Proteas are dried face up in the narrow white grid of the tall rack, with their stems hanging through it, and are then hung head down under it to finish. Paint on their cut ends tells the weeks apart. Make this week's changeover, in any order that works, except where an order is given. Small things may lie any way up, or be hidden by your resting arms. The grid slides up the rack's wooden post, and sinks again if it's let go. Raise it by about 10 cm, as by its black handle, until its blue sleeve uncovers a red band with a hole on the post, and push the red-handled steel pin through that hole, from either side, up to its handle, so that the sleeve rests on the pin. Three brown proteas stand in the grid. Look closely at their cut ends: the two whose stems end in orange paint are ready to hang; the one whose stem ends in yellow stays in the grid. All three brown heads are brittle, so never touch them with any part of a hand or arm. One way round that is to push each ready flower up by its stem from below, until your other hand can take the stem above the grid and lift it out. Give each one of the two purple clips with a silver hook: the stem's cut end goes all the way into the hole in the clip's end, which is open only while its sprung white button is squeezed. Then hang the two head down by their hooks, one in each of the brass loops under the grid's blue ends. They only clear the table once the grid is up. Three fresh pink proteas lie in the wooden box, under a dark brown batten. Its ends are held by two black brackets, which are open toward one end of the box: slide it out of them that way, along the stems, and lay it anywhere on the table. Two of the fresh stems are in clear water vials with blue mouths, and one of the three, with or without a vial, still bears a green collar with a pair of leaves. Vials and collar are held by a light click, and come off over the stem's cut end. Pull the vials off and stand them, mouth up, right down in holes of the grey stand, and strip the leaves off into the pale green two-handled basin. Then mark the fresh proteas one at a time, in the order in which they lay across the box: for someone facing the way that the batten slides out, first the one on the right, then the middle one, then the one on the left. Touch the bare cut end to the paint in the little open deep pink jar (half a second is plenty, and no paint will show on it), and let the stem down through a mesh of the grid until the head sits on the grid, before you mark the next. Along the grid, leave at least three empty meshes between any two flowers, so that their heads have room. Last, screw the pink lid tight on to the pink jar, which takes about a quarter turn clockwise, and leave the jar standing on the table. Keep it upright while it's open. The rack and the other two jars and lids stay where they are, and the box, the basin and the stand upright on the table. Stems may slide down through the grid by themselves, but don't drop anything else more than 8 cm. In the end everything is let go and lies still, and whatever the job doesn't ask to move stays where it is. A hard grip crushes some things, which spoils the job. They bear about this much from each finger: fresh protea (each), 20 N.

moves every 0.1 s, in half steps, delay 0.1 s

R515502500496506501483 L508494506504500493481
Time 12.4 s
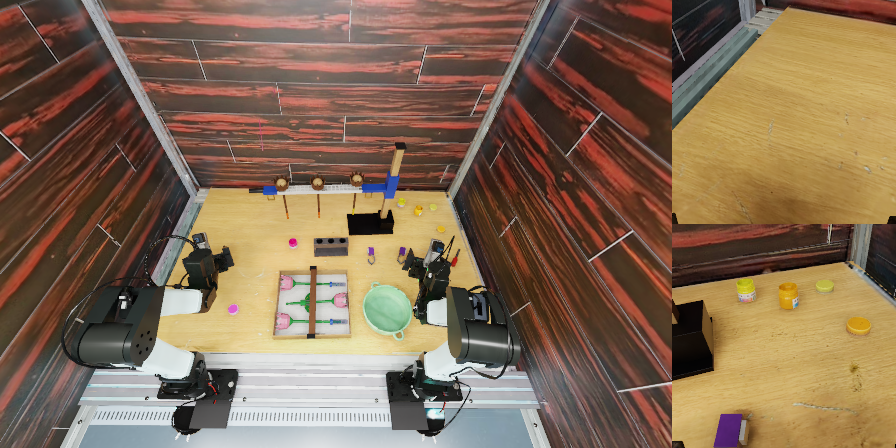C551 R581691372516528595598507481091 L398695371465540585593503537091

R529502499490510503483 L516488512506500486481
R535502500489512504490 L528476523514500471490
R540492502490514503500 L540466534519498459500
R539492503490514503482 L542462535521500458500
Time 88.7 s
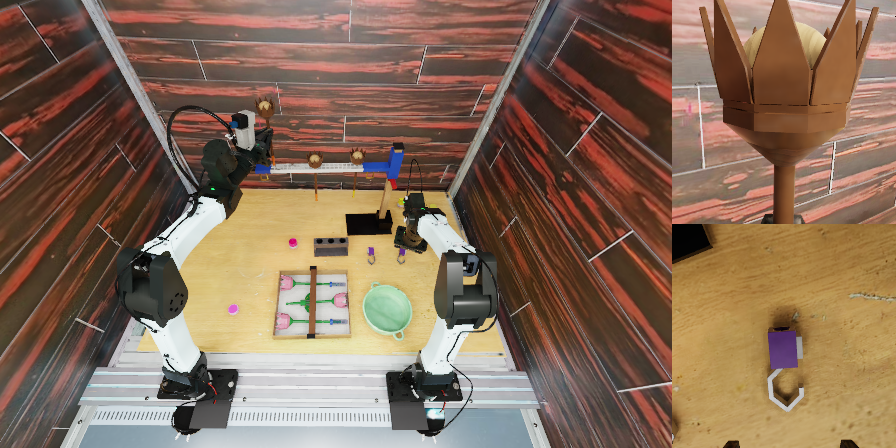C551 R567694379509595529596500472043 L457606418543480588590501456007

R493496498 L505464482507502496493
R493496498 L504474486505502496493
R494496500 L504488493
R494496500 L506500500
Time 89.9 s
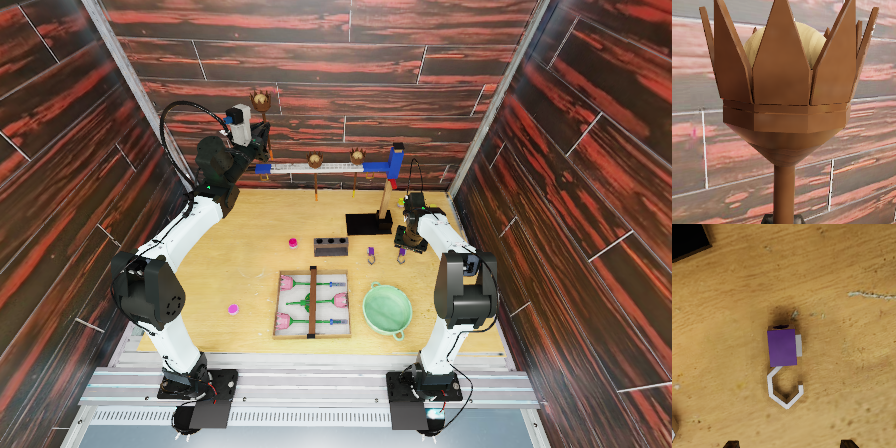C551 R567694379509596528596500471043 L456600415543475587590501456007

R496502499 L506510505
R496502499 L506510505
R496500499 L505510503
R496500499 L506510505
R496500499 L506510505
R498514507 L506510505
R500526515500496500500 L507510504
R504550528500492500500 L506510505
R506562540502490501500 L505510503
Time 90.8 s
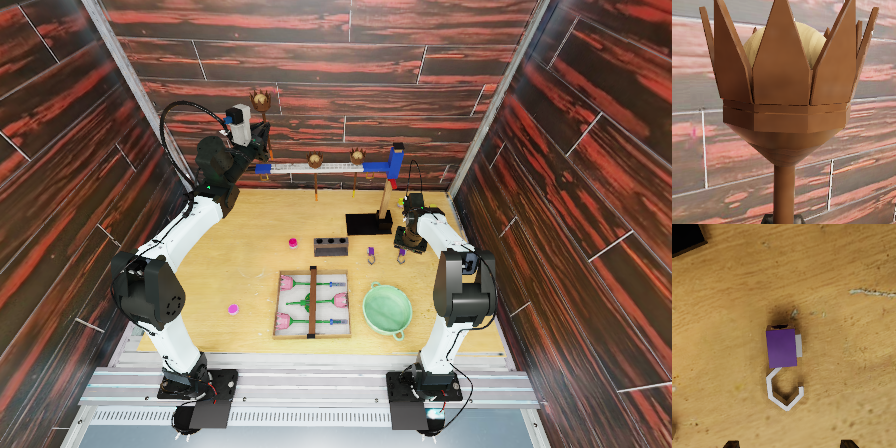C551 R567697380509596526596499471043 L456600415543475587590501456007

R507550536504490501500 L505510503
R506544534505492503500 L505510503
R504536532507492502500 L505508503
R503538530505492503500 L505508503
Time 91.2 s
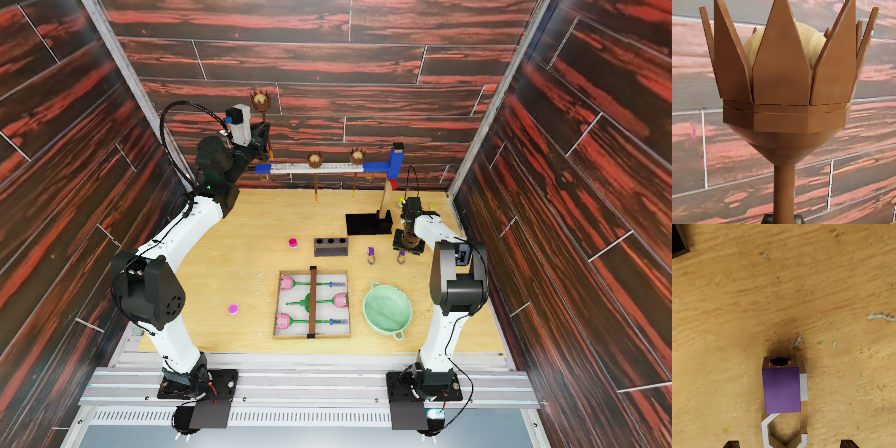C551 R569705384509596526596499473043 L456600415543475587590501456007

R501528523505492503500 L505510503
R500524519505494503500 L505510503
R500516519507494502500 L505508503
R499520517505496503500 L505510503
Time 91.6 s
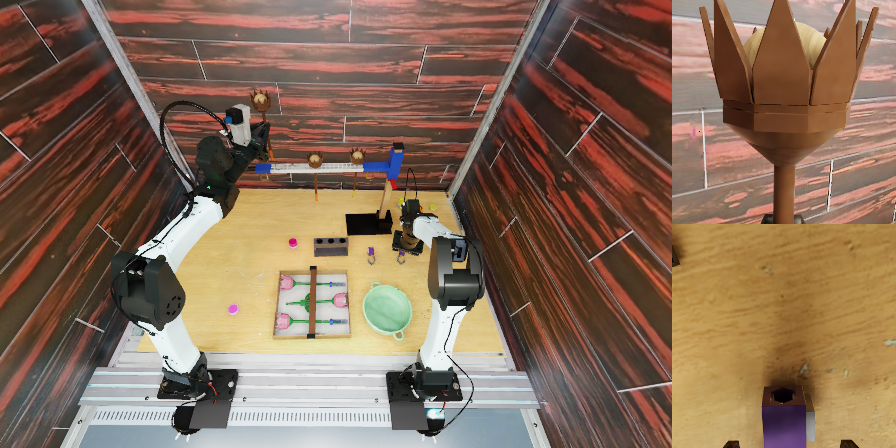C551 R569709386508596527597499475043 L456600415543475587590501456007

R500526513 L505510503
R500522508 L506510505
R500520508 L505510503
R500520508 L505510503
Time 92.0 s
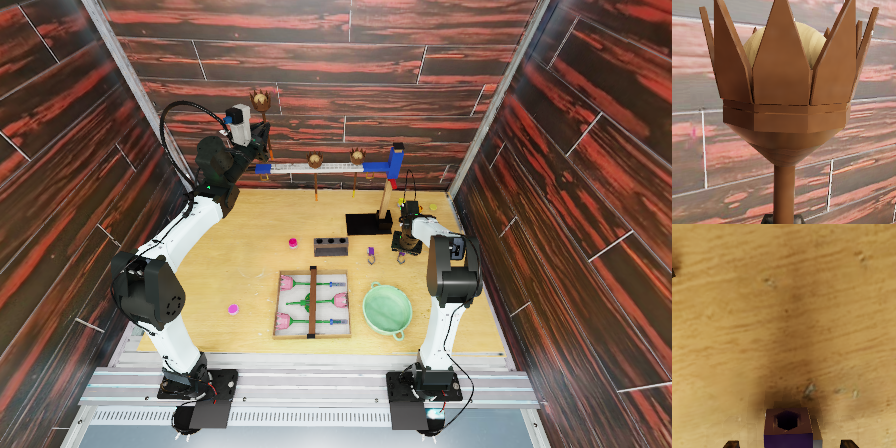C551 R569712388508596527597499475043 L456600415543475587590501456007

R500522506 L505510503
R499518504 L505510503
R500512500 L506510505
R500510500 L506510505
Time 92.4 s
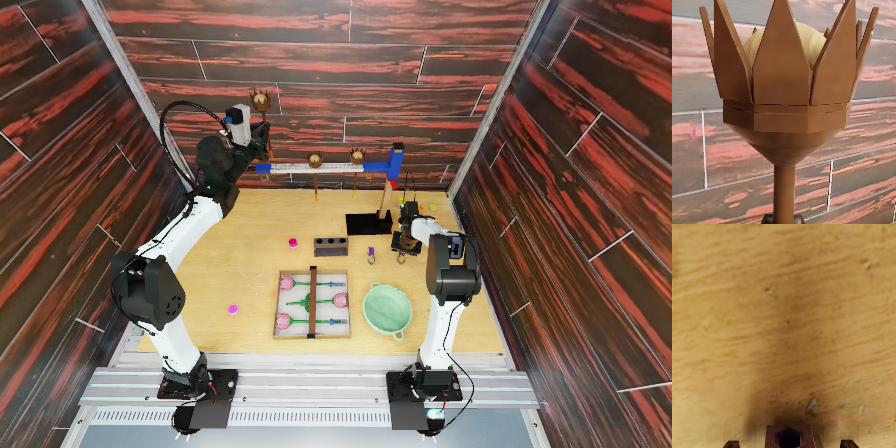C551 R569713389508596528597499475043 L456600415543475587590500456007

R499510498 L505510503
R499510498 L505510503
R499510498 L505510503
R499510496 L505510503
R499510496 L506510505
R499510496 L506510505
R499510496 L504510505
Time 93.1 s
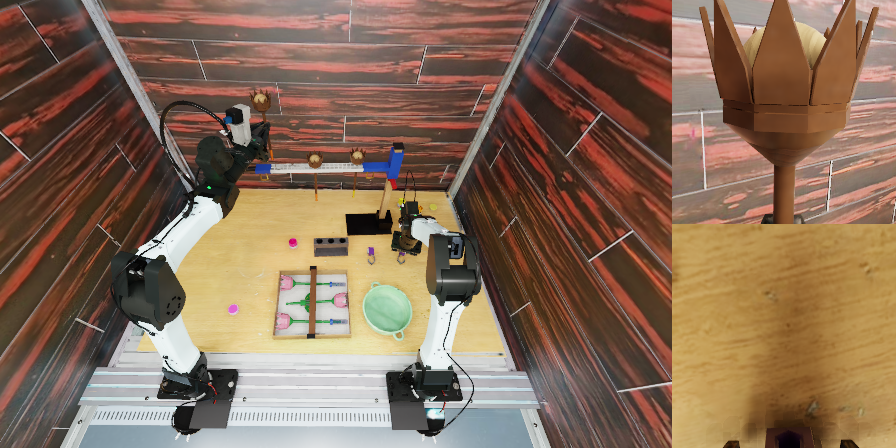C551 R570713389508596528597499475043 L457600415543475587590500456007

R499510496 L503510503
R499510496 L503510503
R499508496 L504510505
R499504498 L502510506
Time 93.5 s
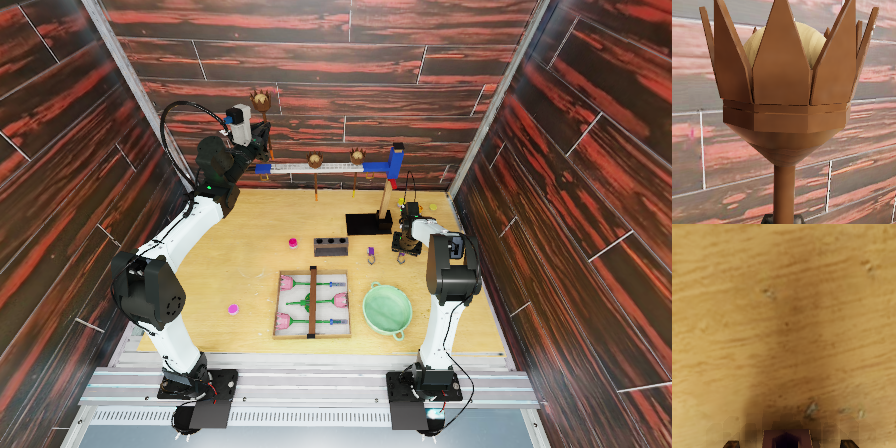C551 R570714389507596528597500476043 L457600415543475587590500456007

L501510504
L501510504
R499504498 L501510504
L502510506
L501510504
L501510504
L502510506
L502510506
L502510506
L501510504
L501510504
R500500500500498500460 L501510504
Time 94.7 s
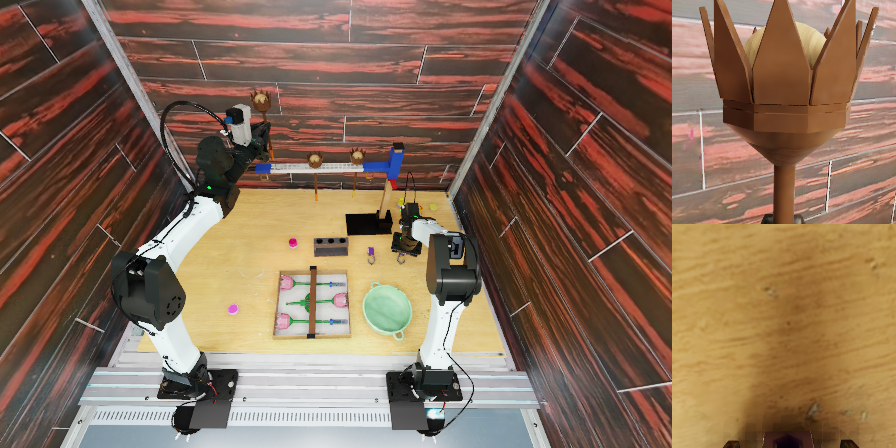C551 R570714388507596528597500476043 L457600415543475587590500456007

R500500500500498500460 L501510504
R500500500500500500477 L501510504
R500500500500500500481 L501510504
R500500500500500500481 L501510504
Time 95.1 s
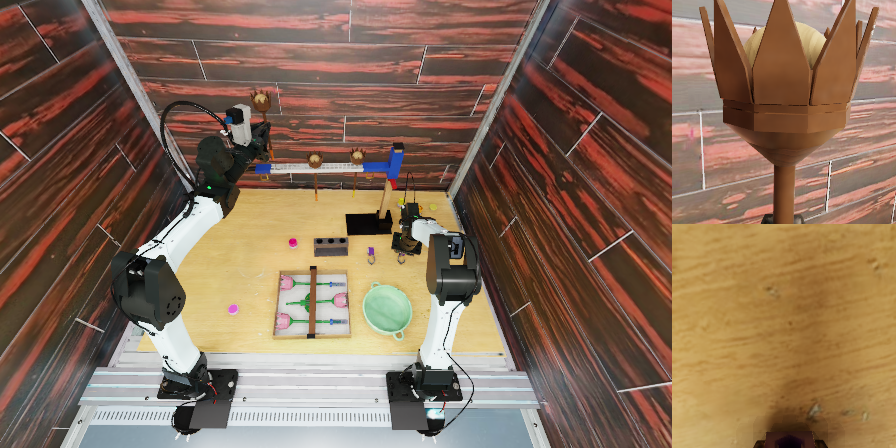C551 R570714389507596528597500477019 L457600415543475587590500456007

R500498500500500500481 L501510504
L501510504
L501510504
L501510504
L501508504
L501506504
L501504504
hold
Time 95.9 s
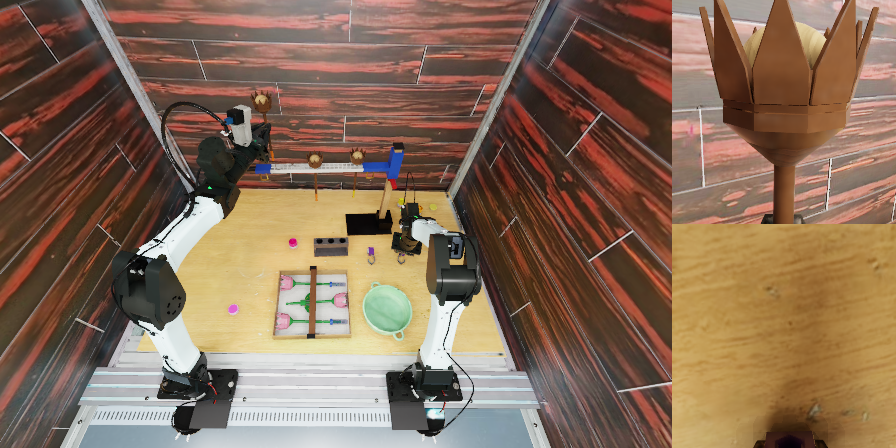C551 R570714389507596528597500477019 L457601415543476587590500456007

hold
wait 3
R500484500 L503500482
R500470500 L504498465
R497438497503500503490 L506498431
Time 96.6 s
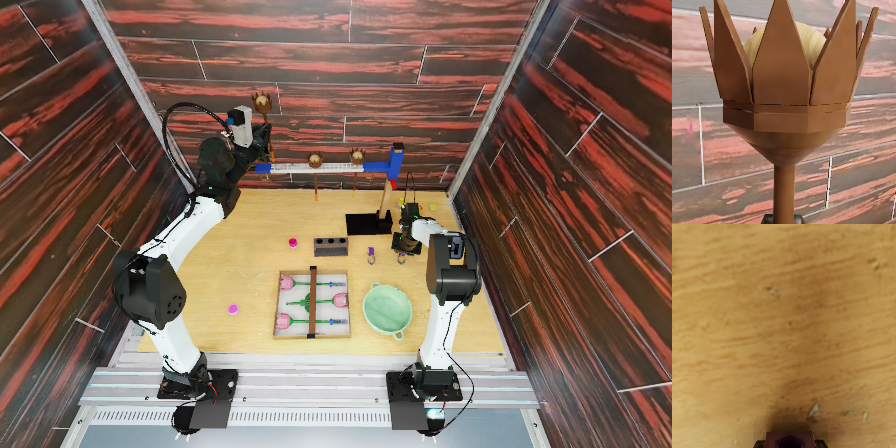C551 R570715388507596527597500477019 L458605416544478587589500455007

R493406498507498504490 L504476398
R482394497518496511490 L507448387514504491493
R474390497529494518490 L510432395519508486493
R462404493535492527490 L512442429518512484493
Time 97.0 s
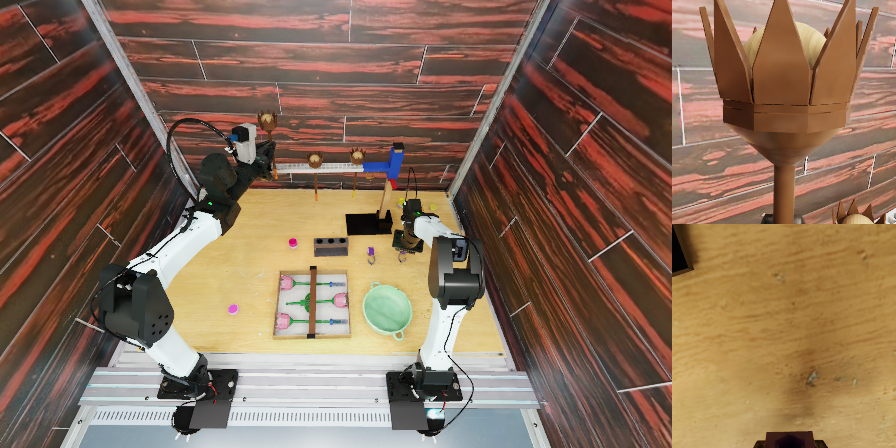C551 R568704387503595531597505478019 L461606402547479586588498452007

R454426487537490531490 L512464459514514483493
R455442497534488529490 L521478473511522480493
R457442509535488527490 L534482473510528478493
R460440521535490525490 L558482472510544472493
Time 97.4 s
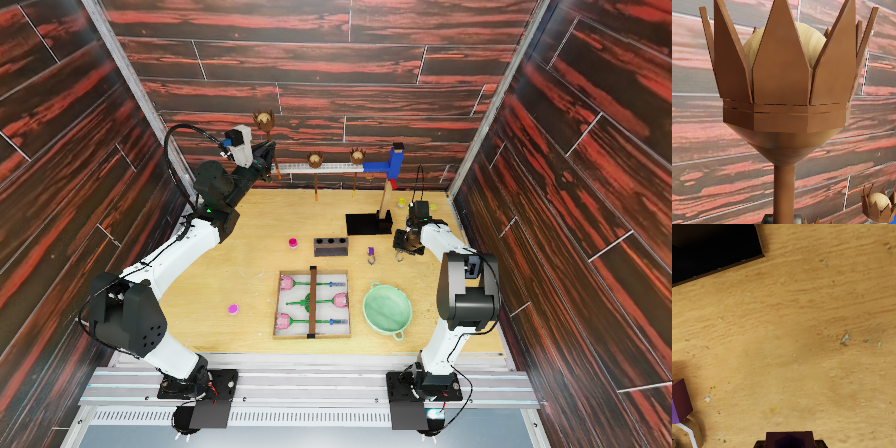C551 R562698382489590541597520484019 L463603398550470581583493445007

R462440520534490523490 L579486472509558468493
R446426521543484531490 L593486469507570467493
R429414522551480537490 L600476463507576467493
R413398524560472545490 L601454454510580470493
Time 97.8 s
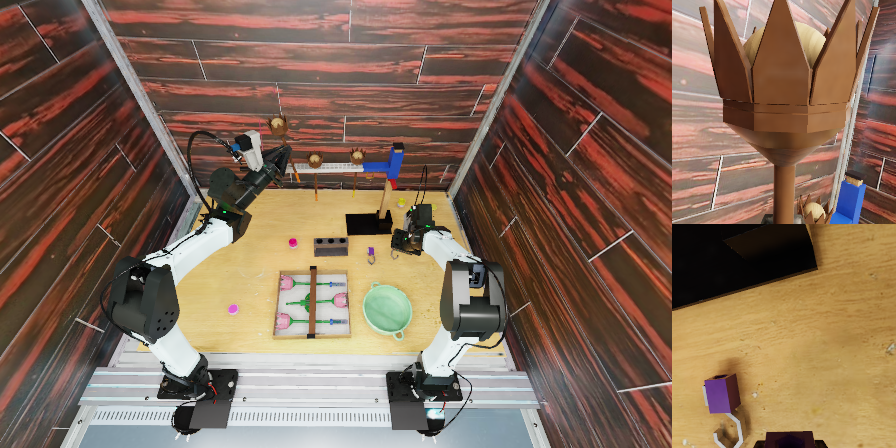C551 R556694382475582551594533493019 L477607398566462564562480424007

R401386532565466549490 L603442446512582471493
R395380532568460550490 L598448443512582478493
R389376526570456550490 L596464444508580485493
R393378514568454544490 L580484448503572495493
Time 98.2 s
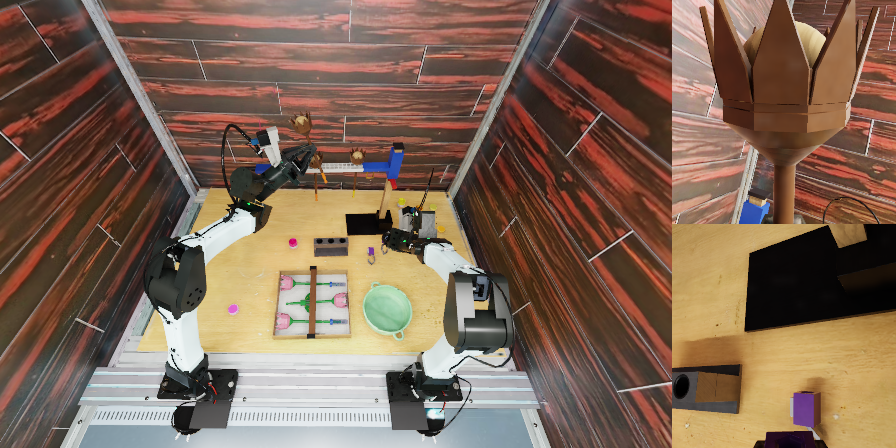C551 R544685384451561563584552516019 L494602393580450532525479405007

R401378505567454540490 L569494454500564500493
R418386500560460532490 L548498460499548502493
R433396493552464526490 L536498468499536504493
R446412489544470520490 L537508470498536507493
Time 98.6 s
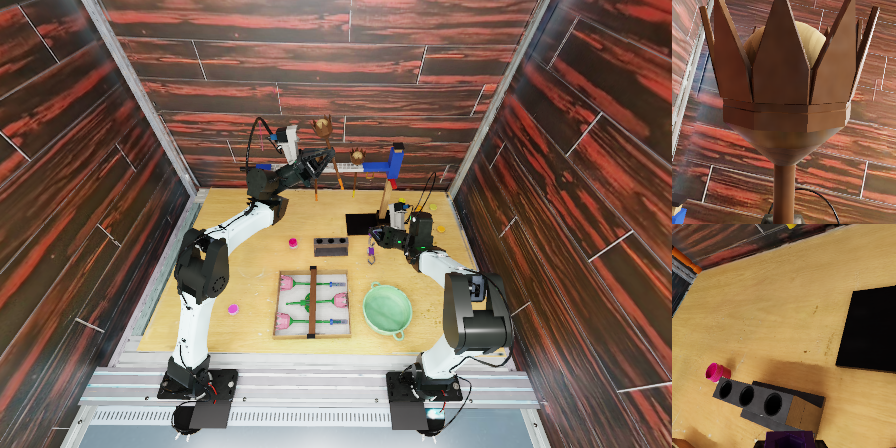C551 R533676385432537563570558542019 L504603388586449509498479402007

R454428485537474518490 L544512472497540509493
R447430470539466519490 L560540465495550516493
R438428456546458519490 L571564457492558523493
R434426434552450520490 L564576455492554528493
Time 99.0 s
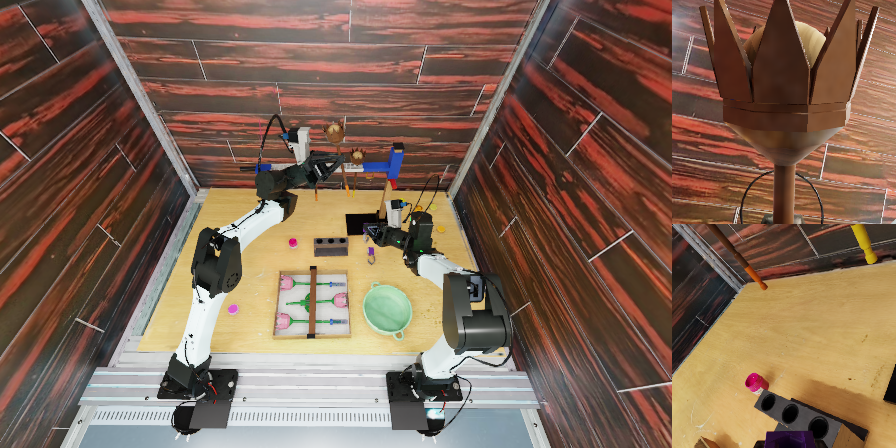C551 R528669382421522558559556559019 L512606383587453488477482404007

R433426418556444518490 L552576457492548530493
R444432413553448515490 L532556467493534525493
R455436413550452512490 L518532476495524518493
R466446429540462509490 L509512489493514511493
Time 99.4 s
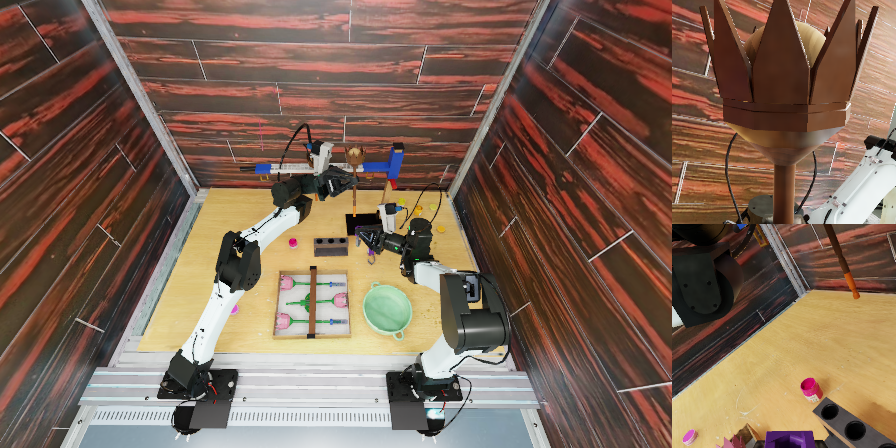C551 R520663372409505541539545580019 L519618377588463469460478411007

R474456441533470507490 L505502496492506507493
R481464460525480505490 L505500503491502505493
R487474472518488503490 L506500506491500505493
R490478482511492503490 L504494507490500503493
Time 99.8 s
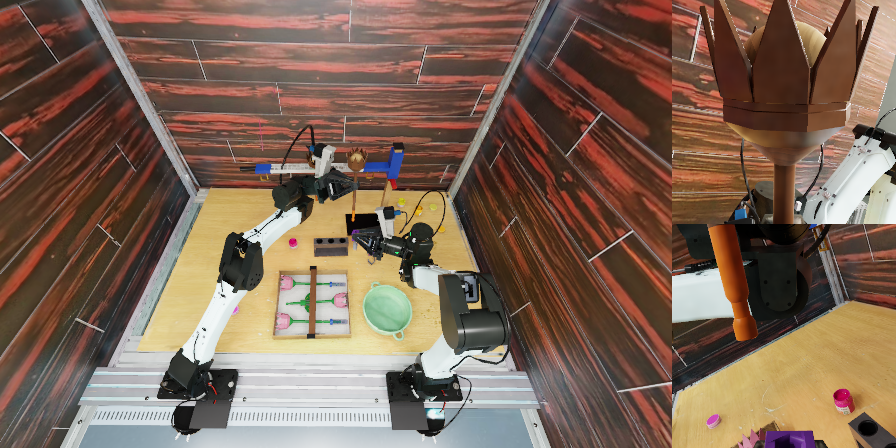C551 R518659366405499531529536589019 L519619376588465467458478412007

R491484486507496502490 L504492507492500502493
R492484488507496502490 L504492507492500502493
R493486490507496502490 L504492507492500502493
R491486490507496502490 L504492507492500500493
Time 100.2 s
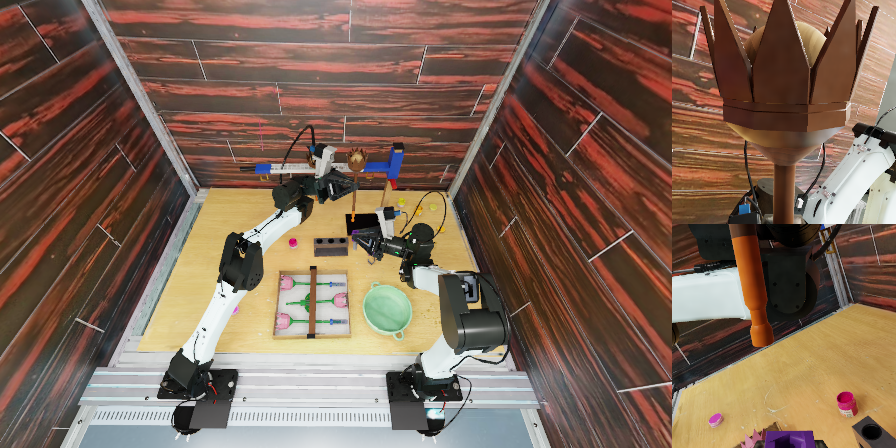C551 R518659366405499530528535589019 L519619376588465466457477412007

R491486490505496503490 L504492507492500500493
R491488490 L505492509492500500493
R493488492 L505492509492498500493
R493490492 L505494511492498502493
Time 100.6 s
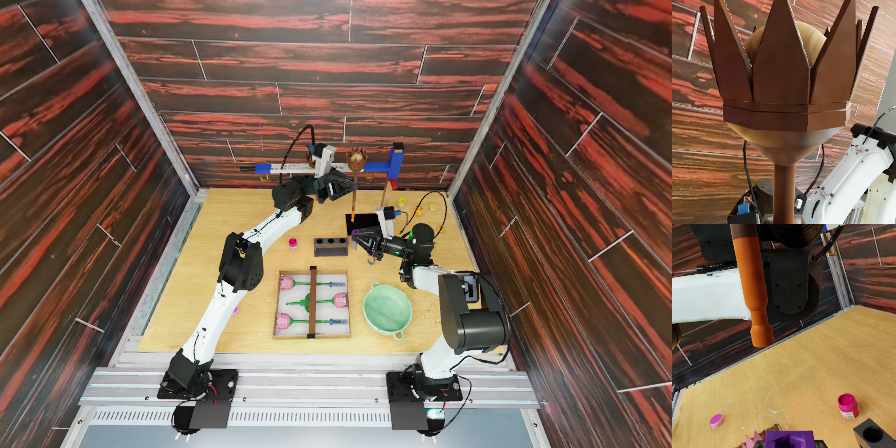C551 R518658365405498530527535589019 L519618375587465466457478413007

R493490492 L505498511490498503493
R493490492 L505496511490498503493
R493490492 L505496511490498503493
R493490492 L505492509492498500493
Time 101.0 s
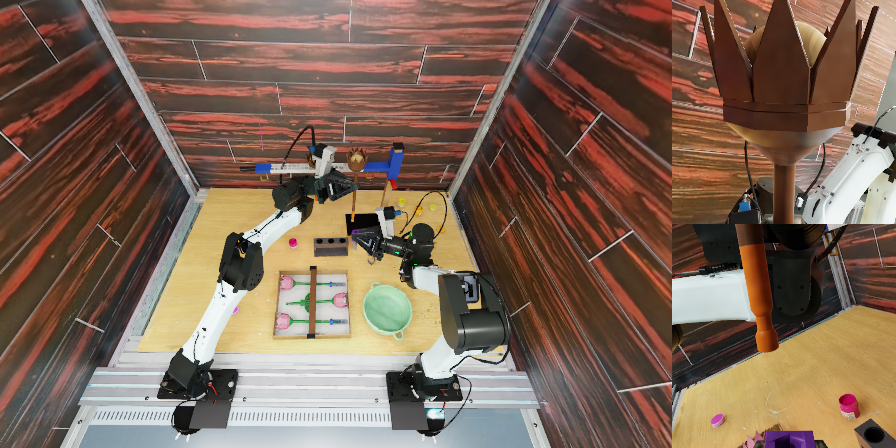C551 R518658365405498530527535590019 L519619376587465466457477413007

R493490492 L505490509492498500493
R493490492 L505490509492498500493
R494492494 L505490509492498500493
R494492495 L505490509492498500493
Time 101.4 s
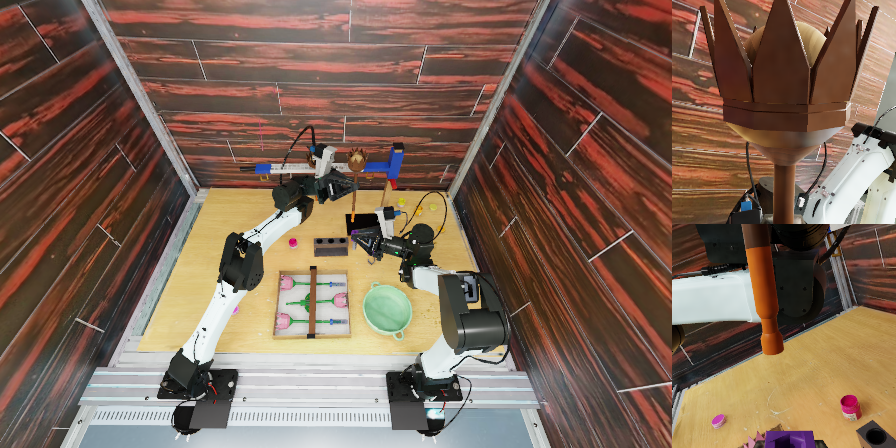C551 R517658365404498529526535590019 L519619376587465466457477413007

R497494497 L505490509492498500493
R499496498 L502490508494498500493
R499496498 L502490506
R499496498 L499490504
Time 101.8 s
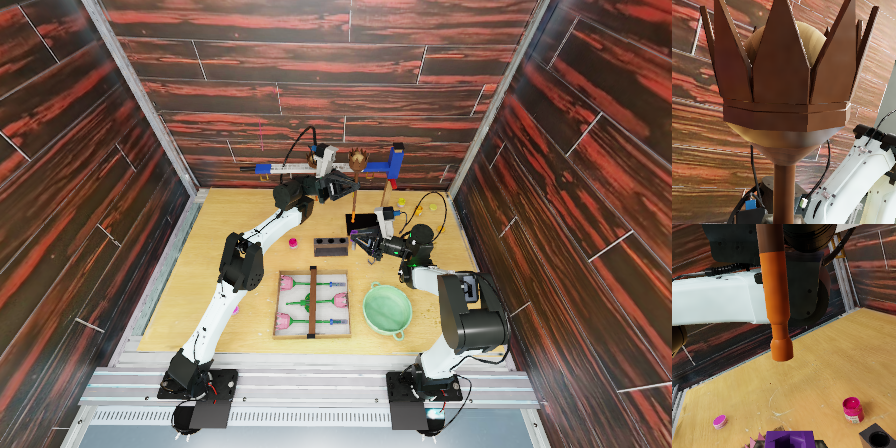C551 R517657365404497529526534590019 L519619376588466467457474413007

R499496498 L499488502
L499488502
L498488501
L498488501
